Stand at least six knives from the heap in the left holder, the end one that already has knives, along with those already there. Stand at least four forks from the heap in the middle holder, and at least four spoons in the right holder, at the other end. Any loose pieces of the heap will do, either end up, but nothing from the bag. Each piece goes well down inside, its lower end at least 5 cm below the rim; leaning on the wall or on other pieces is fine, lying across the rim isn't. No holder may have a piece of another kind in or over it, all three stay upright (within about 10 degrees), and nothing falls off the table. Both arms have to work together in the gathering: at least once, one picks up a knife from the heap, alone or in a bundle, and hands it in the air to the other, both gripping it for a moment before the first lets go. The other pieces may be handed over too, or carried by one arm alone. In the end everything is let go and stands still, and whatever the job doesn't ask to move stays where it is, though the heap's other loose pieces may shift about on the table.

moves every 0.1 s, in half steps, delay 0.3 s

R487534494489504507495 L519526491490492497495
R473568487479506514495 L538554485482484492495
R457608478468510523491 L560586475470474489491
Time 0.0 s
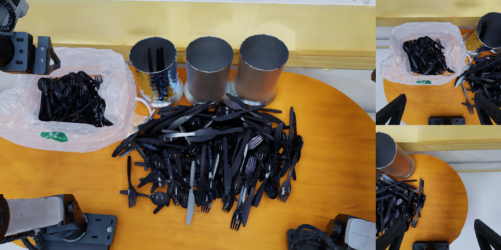C562 R597605328505588547600499492094 L419606340504588548600498494094

R447622475464514528491 L568596469466464487491
R443626474463518530491 L570598465468456490491
R440622477465520531491 L570598465469450490491
R436624478465522531491 L569598467471446493491
R433628479463522532491 L570600470471444493491
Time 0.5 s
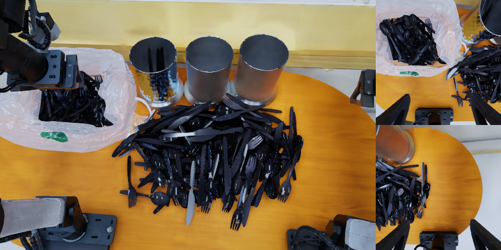C562 R591624324496596528599507488082 L431621336507595530600492501082

R432630477461522532491 L572602470470444495491
R430630476461524532491 L575608469468444496491
R434616477466522529491 L578606466468446496491
R438602478469522526491 L581606463468446496491
R456560488481516519491 L579596462470450495491
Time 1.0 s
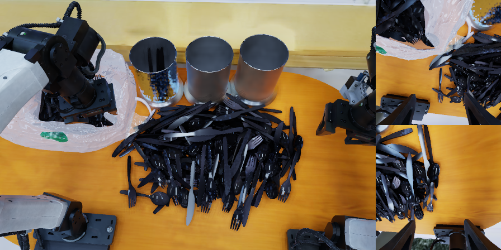C562 R580651317481598501595518474066 L446642328506599509596492528065

R471528497489512513491 L575586463473452494491
R483504501497508510491 L550552474483464495491
R487500494496506507491 L528526484489474494491
R488500490494504506491 L512506489493484496491
R488500486492502506491 L505504485492492498491
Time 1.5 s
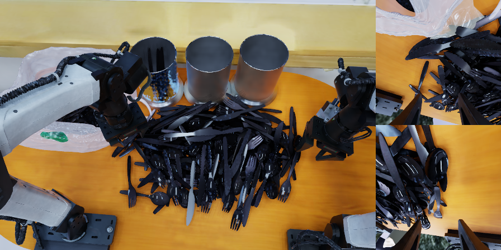C562 R572666315471595490590523463049 L460662322505600492586500552049

R490500486492502506491 L502504482490494499491
R492502485492500504491 L500504481489496501491
R496502486493500502491 L498504480491498501491
R498502487494500500491 L497504484493500502494
R499500489494500500494 L495504484493500502500
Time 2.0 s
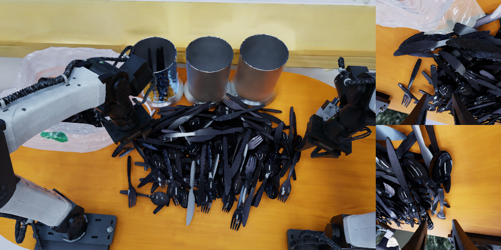C562 R571666316469595491589526461033 L463663323509599493581497559032

R499500489 L495500488495502503500
R499500489 L497500491
R500498494 L496500492
R501498496 L495500494
L497500497
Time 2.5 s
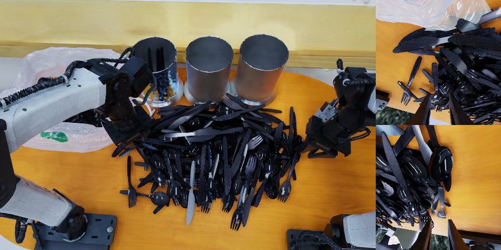C562 R571667314468594489588525461023 L463664321509599491580498560025

hold
hold
hold
hold
R500518506505500506500 L497518503
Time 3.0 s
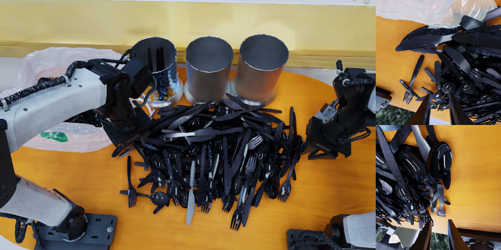C562 R571667314468594488588525460023 L463664320508599489581500559025

R498536512508502513500 L494536505500498500500
R497552518510502516500 L493550508
R497558535514500515500 L496556520505498497500
R496548545519498512500 L503546530510498495500
R495540549520498508500 L504538535513498493500
R499528544520498504500 L506526535513500493500
R501520538518498503500 L504520533513500493500
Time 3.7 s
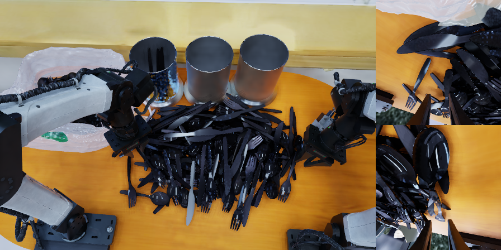C562 R569674311462591484586529457023 L461671317505598483580506559025

R501512530516498503500 L504512528513500493500
R501508523514498502500 L503508524510500495500
R502506521512498502500 L504504522510502495500
R504506520510498501500 L504502522510502495500
R504504522510498501495 L504502522510500495495
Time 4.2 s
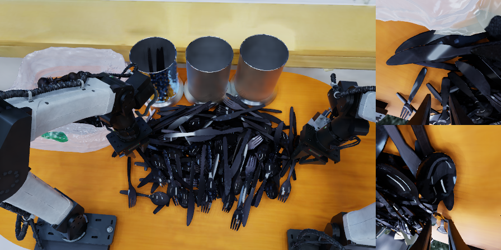C562 R569678315460591488585532458023 L461675319506599485580505560025

R503504518510498501495 L502502520508500496495
R502502513508498500495 L502500513505500497494
R501500509 L502500507
hold
hold
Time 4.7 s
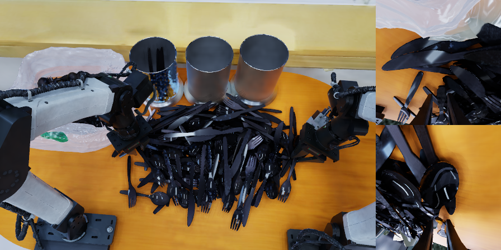C562 R569678317459591491585534460018 L461675321508599488580501560020

hold
hold
R501500498498500499495 L498498499500500500495
R501500498498500499495 L498498499500500500495
R501500498498500499493 L498498499500500500493
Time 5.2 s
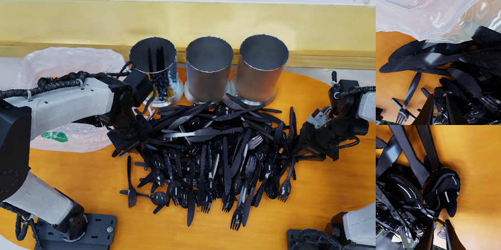C562 R569678318459591492585535461016 L461675322508599489580500560018

R503500499499500497494 L498498499500500500494
R503500499499500497495 L500498500500500500495
R501500498498500499495 L501498498500500500495
R503490499498500499506 L499488497500500500495
R501480498 L501478498500500500506
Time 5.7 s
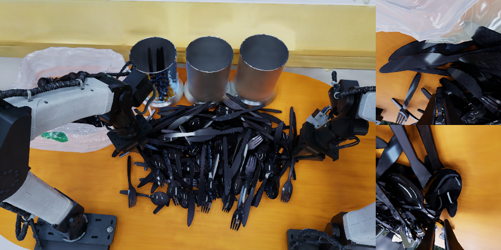C562 R569678318459591492585535461013 L461675322508599489580500560011

R501450498 L501448498
R503420499 L501420498
R502394501 L500392500
R501380496 L497380495
R500412485 L492414485
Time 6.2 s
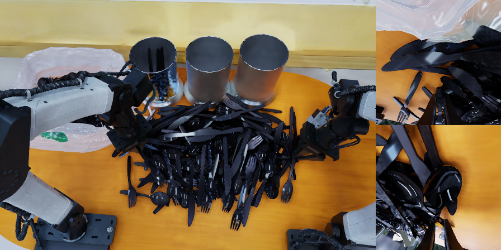C562 R569676317459591491585535461013 L461674322508599488580501560011

R498448479494500500500 L488450479492500504500
R500476475492500500500 L486476477492500506500
R500482481 L490482484494500505500
R500482487 L495482490
R501482490 L498482493
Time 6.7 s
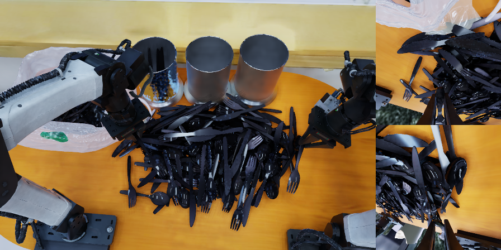C562 R569663319459591493585536462013 L462660323509599490580498560011

R502484494 L499484496
R502486501 L501486498
R501492503 L501492498
R503496503 L500494500
hold
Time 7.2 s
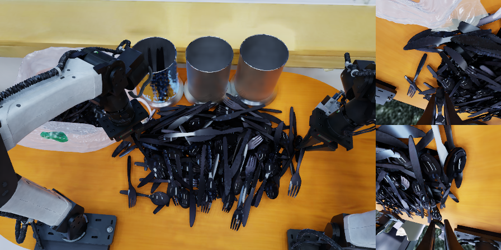C562 R569661317459591491585535461013 L461658322508599488580501560011

hold
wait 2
L518478524513504500500
L533456548523506499500
L552432575535510501500
L559424586539512504500
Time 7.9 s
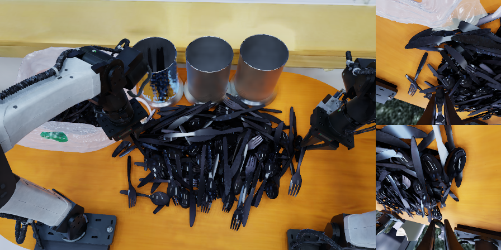C562 R569660317459591491585535461013 L461657322508599488580500560011

L562428591537510508500
L559438594536508511500
L558444596536506513500
L557440600538506512500
L557436604541504511500
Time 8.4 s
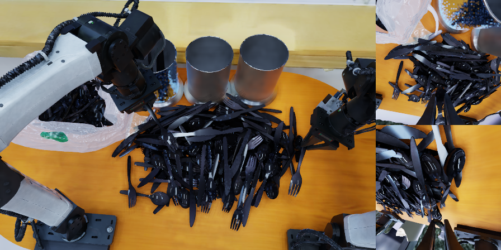C562 R569660317459591491585535461013 L473638337514598514584481551011

L556436608541504511500
L555438612543504511500
L554442614544504512500
L549450612544502512500
L545454611544500512500
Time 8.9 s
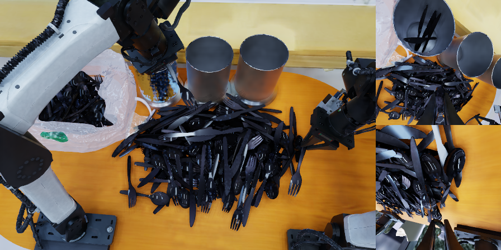C562 R569660317459591491585535461013 L485619355514591540585469541011

L542464612544498514500
L543470616544498514500
L546500613540498519500
L551526612538498525500
L555558591526498529500
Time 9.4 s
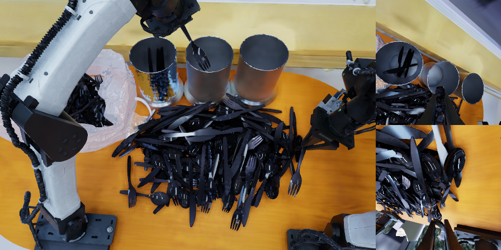C562 R569660317459591491585535461013 L492605372512578562586461532011

L559574573520500529500
L557582552514502529500
L553586538508502528500
L549596530504502528500
L546610527499502529500
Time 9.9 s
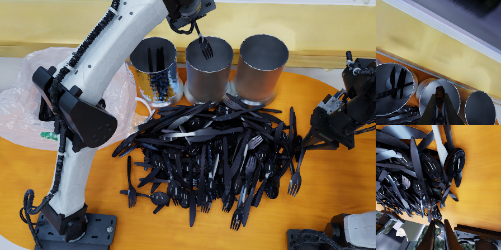C562 R569660317459591491585535461013 L498611384501571570592472528011

L541614523497504530500
L536610520497504530500
L528612519493506529500
L524616518491506529500
L515612517490506526500
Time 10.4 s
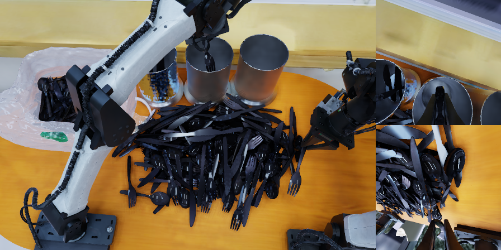C562 R569660317459591491585535461012 L504626385491573568596488525011

L511606518488506524500
L510580516492506518500
L510558516496504513500
L507544513499502510500
L507538513500502506500
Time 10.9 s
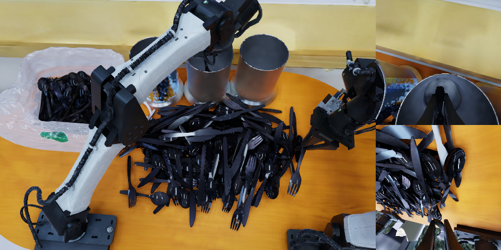C562 R569660317459591491585535461012 L507641386484577562597502522011

L505542510500500508500
L505542510500500508500
L505540510500500506500
L505532510
L505514510
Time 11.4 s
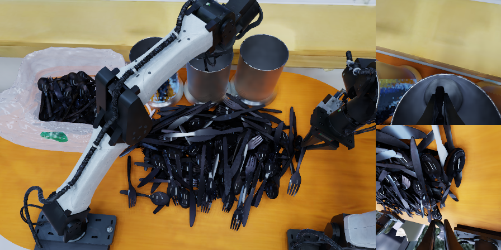C562 R569660317459591491585535461012 L507643386483577561598504521011

L508502509
L506498506
L503498503
hold
hold
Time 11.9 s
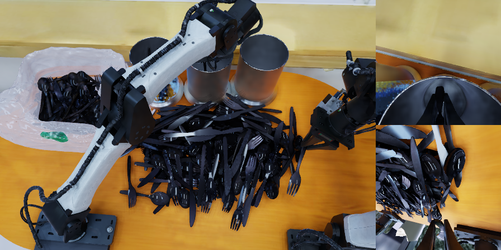C562 R569660317459591491585535461012 L507648387481577561597507521011

hold
hold
hold
hold
hold
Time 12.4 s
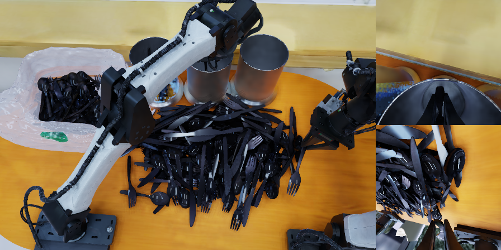C562 R569660317459591491585535461012 L508648387481577562597507521011

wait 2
L501498498500500500514
L501498498500500500512
L501498498500500500507
L500496500
L504476480500502500500
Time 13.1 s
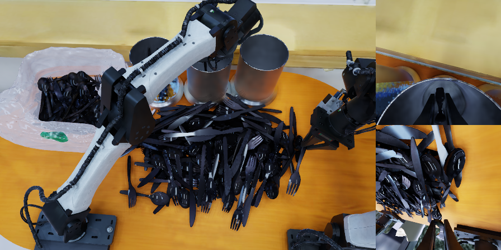C562 R569660317459591491585535461012 L508648387481577561597507521019

L509454459500504500500
L512434435499506497500
L509416417499506497500
R485476521509496497500 L503396403500504494500
R470452541519492493500 L504386392503502490500
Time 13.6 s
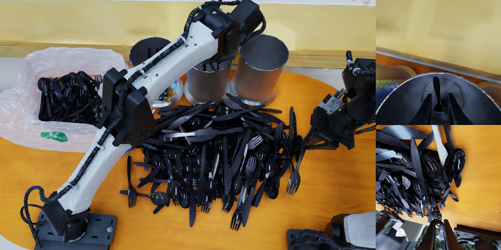C562 R569660317459591492585535461012 L510648385482577561598508519023

R454422565527490488500 L507396372501500490509
R442406572532490485500 L501416362500498492509
R437402573531494482500 L495448356500494494505
R439408569527500481500 L492468353501492496500
R439414567525504481500 L489488356504490493500
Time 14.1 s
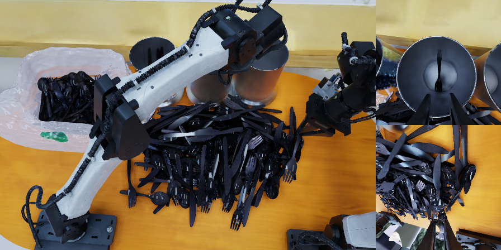C562 R564652326462593501589536472012 L516637366487578562599507512028

R440426569521506481500 L489498362507490490500
R441438574520508483500 L484510369511492487500
R441442576520510483500 L492514380513492479500
R439440579524512484500 L498520386515494473500
R438436583527512488500 L506526389514498469500
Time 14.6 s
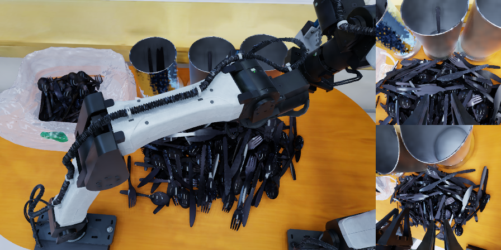C562 R549628343469591526593535489012 L518641334486578560599512508031

R441436588531514489500 L509532392511502464500
R442440591532514491500 L512536395510506461500
R445450588532516493500 L516532409506506460500
R448458586532516493500 L519528420504508459500
R448468586531516495500 L518504455503502465500
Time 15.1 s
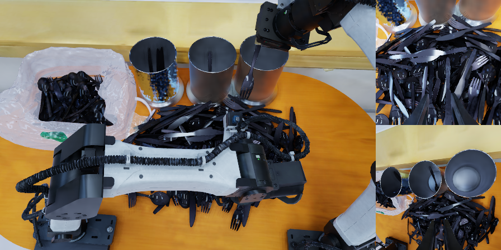C562 R535609360473584547594533496012 L517655307493576565600507502031

R447472590533516496500 L516482484503496471500
R447502590529518494500 L517464505501492475500
R446524592525518493500 L508462509502494480500
R452554579516516490500 L503462509503494484500
R458570568508516488500 L499462510502494486500
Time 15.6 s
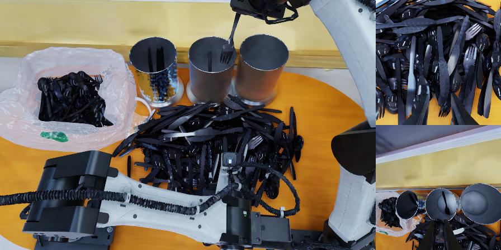C562 R525599374477573564595531499012 L519664293507575565600496494031

R467580552502516486500 L497470510503494490500
R469584545501514484500 L496484507
R474588536497514482500 L496496505
R475592532495512482500 L494502505
R479600527493512481500 L495502503
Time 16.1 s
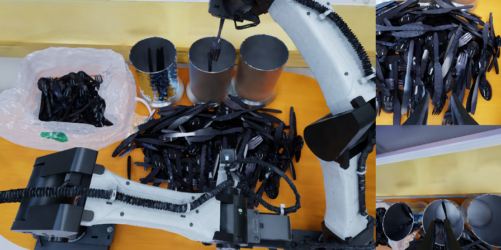C562 R518610383488574567598521495012 L520660294512574566599488496031

R481604519492512479500 L495502503
R485606514490510478500 L496502501
R486614512487510475500 L496502501
R489622509485510474500
R492624504486510472500
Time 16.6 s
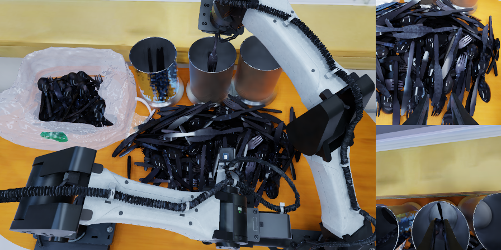C562 R515624387498578563599510491012 L520659294512574567599487497031

R497612497485508474500
R499602496488508477500
R501582496491506481500
R501560496494506486500
R501548496495506488500
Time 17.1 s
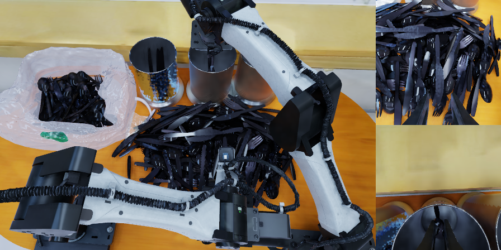C562 R513641388508582556599497490012 L519659295511574567599488497031

R499546497495506488500
R499546497495506488500
R499544496497506491500
R500536494496504492500
R502522494497504495500
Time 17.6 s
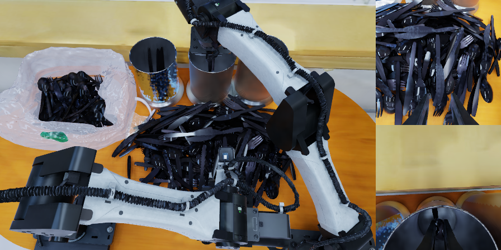C562 R514645388511583555599494489012 L519659295511574567599488497031

R501506503
R503502505
R501502503
hold
R499496502
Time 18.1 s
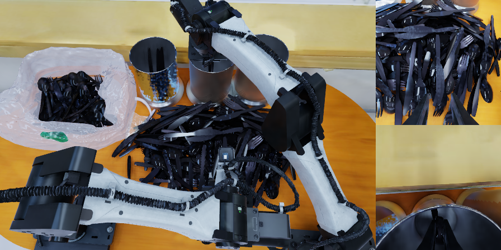C562 R513650387516583553599490487012 L519659295511574567599488497031

R499496502
R499496502
R499496502
R499496502
R499496502
R499496502
R499496502
R499496502
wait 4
R498500499500498500514 L506522506500500508500
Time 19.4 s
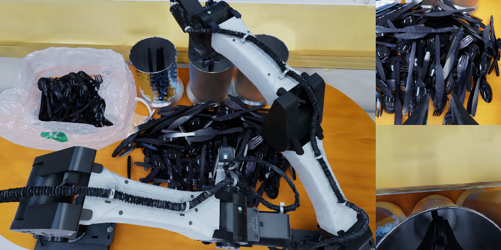C562 R514650387516583553599489487012 L519659295511574567599488497031

R498500499500498500512 L510542514499500516500
R498500499500500500507 L509560519500500521500
L502570520499502523500
R502476486497496503500 L498560512499504516500
R505452472494490505500 L504546508498504508500
R508430454493486508500 L510534503
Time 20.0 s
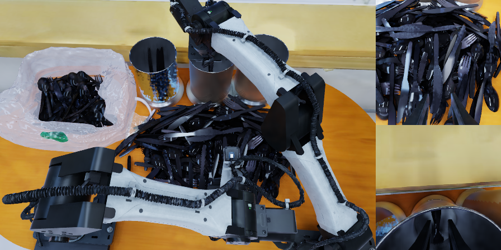C562 R513650387516583553599490487023 L521665297506574567600494499031

R514410435491482510500 L508530500
R523396421491482514500 L504528499
R528396417493482517500 L501524496
R534420410491482516500 L499524496
R540442414491482516500 L499522496
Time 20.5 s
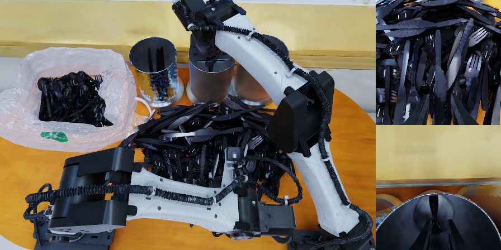C562 R514646383513585551599490491023 L521670299502574567600498498031

R545464418492482518500 L499522496497502501495
R548472421495484522500 L497522497499502504495
R555482417499484525500 L495520496499502504491
R558486415500484527500 L495518496499502504491
R564500409502482528500 L497514497497502501491
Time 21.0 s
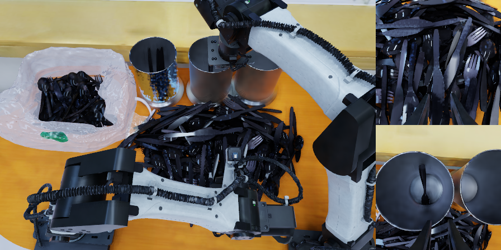C562 R524636366505589544600495500023 L522670299503574567600498498028

R567512408504482528500 L499508496498500499491
R565528405506480529500 L501504496498500499492
R563536407507480530500 L501502496498500499493
R558542409511480531500 L501492496498500499495
R555548410514482529500 L499482496498500499506
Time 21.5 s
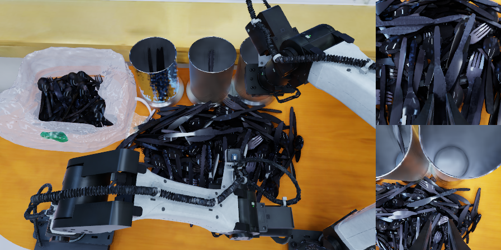C562 R542640345494592539600504505023 L521672299502574567600499497017

R551554411518482529500 L501452498
R547558412519482525500 L499424497
R542564413522484524500 L499392497
R537570415525484520500 L499370497
R528570425524484518500 L492386500
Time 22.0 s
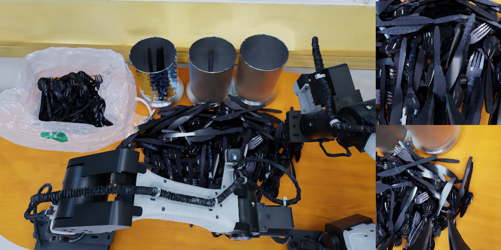C562 R560653324483590540599515507023 L521671299502574567600499497017

R517568434523484514500 L485414500
R497538463519482512500 L479442500
R483516482513482511500 L484456499
R475502494508482509500 L488456498
R477502495505486510500 L490456499
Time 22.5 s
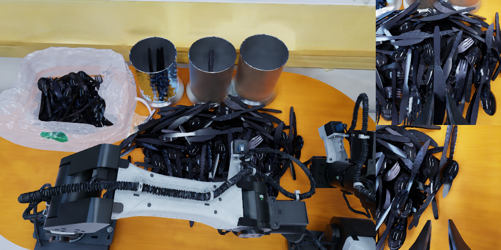C562 R573668307479584550598521507023 L523660299503574567600499497017

R478502495503488509500 L494458500
R478502495503490509500 L498466499
R485502495504492508500 L498482499
R489502496503496505500
R494500500 L498506499
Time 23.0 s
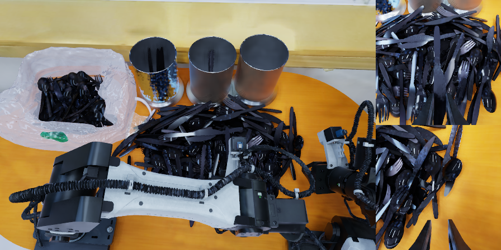C562 R572669306475582552597522513023 L521656299502574567600499497017

L500506500
L502506501
L502506501
L502506501
L502506501
